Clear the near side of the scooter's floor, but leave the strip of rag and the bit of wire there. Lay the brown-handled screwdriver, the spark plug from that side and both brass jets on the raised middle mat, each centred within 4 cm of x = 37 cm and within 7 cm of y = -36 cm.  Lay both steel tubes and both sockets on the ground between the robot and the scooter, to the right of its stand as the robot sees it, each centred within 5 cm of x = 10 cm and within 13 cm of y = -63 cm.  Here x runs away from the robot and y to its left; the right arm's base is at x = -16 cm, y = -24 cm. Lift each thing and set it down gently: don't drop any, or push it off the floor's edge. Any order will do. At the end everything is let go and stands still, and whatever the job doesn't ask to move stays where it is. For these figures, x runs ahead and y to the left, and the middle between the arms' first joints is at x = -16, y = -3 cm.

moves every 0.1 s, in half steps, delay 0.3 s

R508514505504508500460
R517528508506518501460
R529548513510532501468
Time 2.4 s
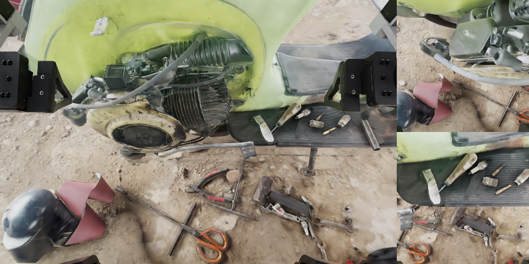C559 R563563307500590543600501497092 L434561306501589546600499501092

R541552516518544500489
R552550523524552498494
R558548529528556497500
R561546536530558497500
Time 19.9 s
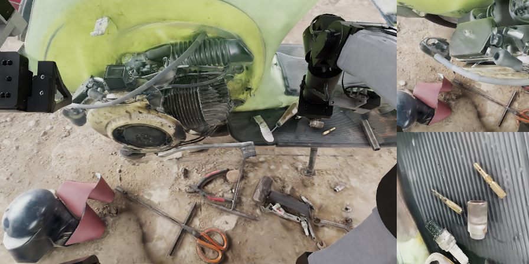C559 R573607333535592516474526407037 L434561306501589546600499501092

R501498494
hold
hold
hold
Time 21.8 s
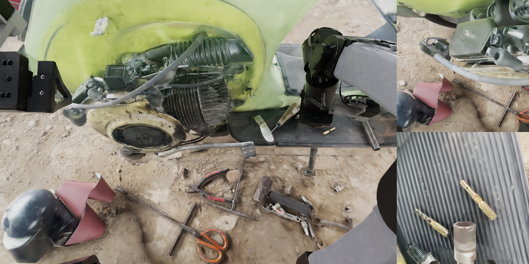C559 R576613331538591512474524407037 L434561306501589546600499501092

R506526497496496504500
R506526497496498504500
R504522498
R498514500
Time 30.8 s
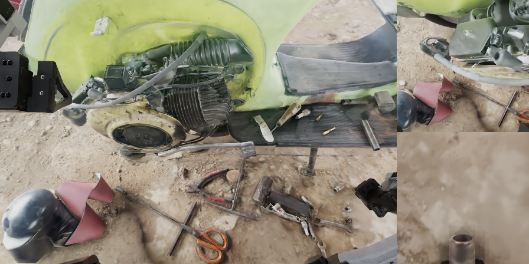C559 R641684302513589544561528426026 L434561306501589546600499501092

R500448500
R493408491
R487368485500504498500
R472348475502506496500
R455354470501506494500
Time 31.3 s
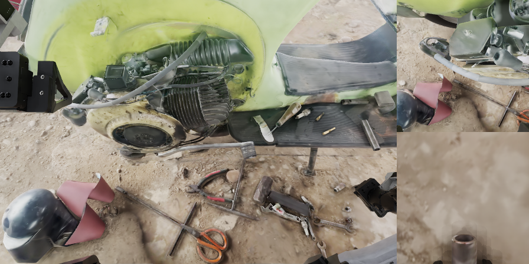C559 R640682302513589544561528426032 L434561306501589546600499501092

R429374465498510496500
R411388466496512498500
R402394473494516495500
R401396483493516491500
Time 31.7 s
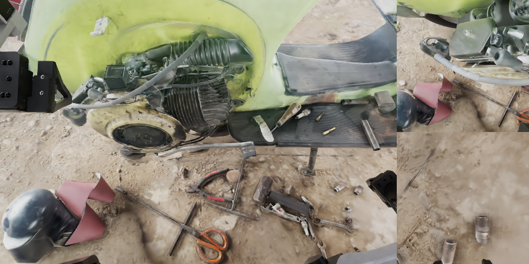C559 R638660301518586547563527427032 L434561306501589546600499501092

R401400489491520489500
R401408487489522489500
R401414485487526489500
R401420483487528489500
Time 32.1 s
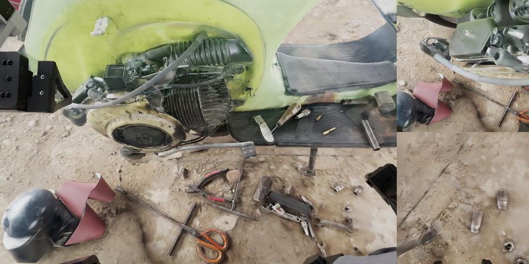C559 R623642300523584549563525427032 L434561306501589546600499501092

R401426481485532489500
R403432479483534488500
R406436477481536488500
R413434480481540486500
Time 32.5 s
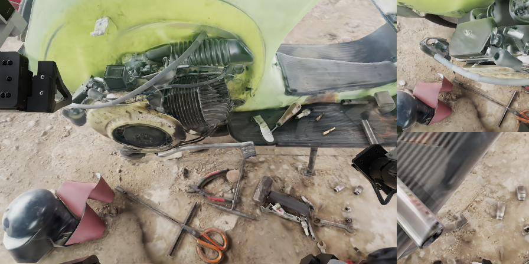C559 R606624306531581549564521426032 L434561306501589546600499501092

R437430490486540481500
R454430494490542477500
R465440491492542477500
R478460502490540477500
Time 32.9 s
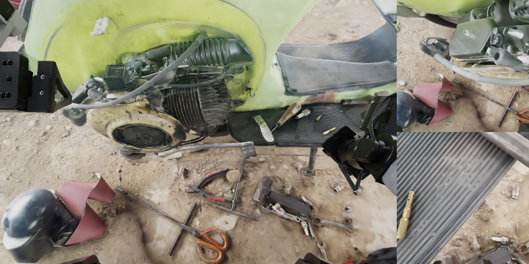C559 R586615310535583543563514423032 L434561306501589546600499501092

R491478509490536477500
R503488510490534477500
R509486507494528477500
R524488500498524480500
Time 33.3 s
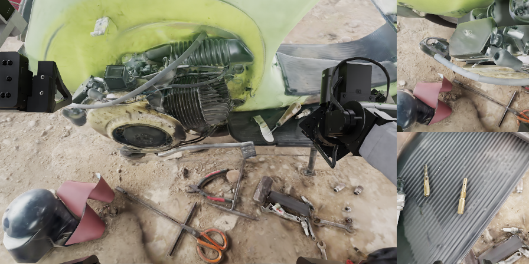C559 R574607316543582538557509418032 L434561306501589546600499501092

R537492493500520482500
R541496490497516484500
R541496494499514484500
R541494496501512484500
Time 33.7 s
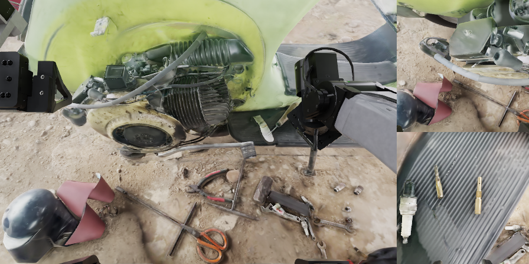C559 R572608321548582532551504414032 L434561306501589546600499501092

R540494498501510484500
R540496498501510484500
R539498495499508484500
R533498491499508486500
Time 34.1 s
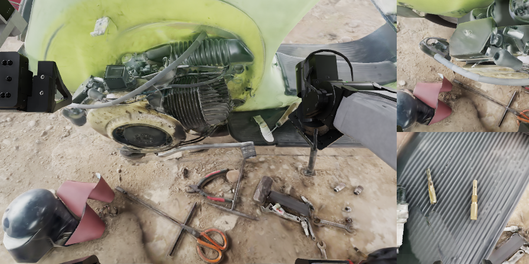C559 R574610321549582530549503413032 L434561306501589546600499501092

R527494488497508486500
R525496486497508486500
R524496484497508486500
R524494484497508486500
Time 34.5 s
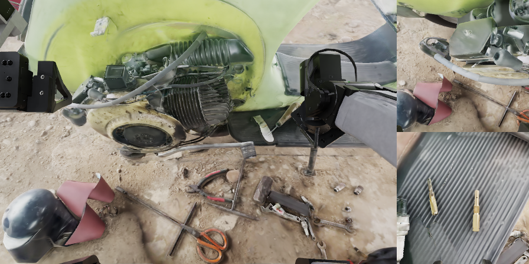C559 R576610323550581531549504413032 L434561306501589546600499501092

R522496484497508488500
R517498485497506490500
R513500487497504494500
R507498493
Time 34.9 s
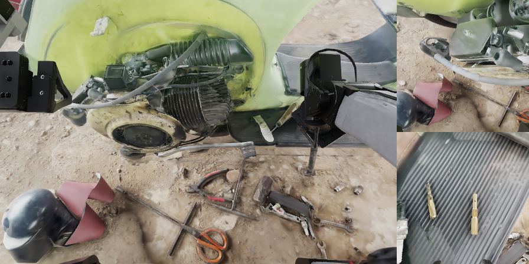C559 R577610322552580531548503412032 L434561306501589546600499501092

R502498496
hold
hold
hold
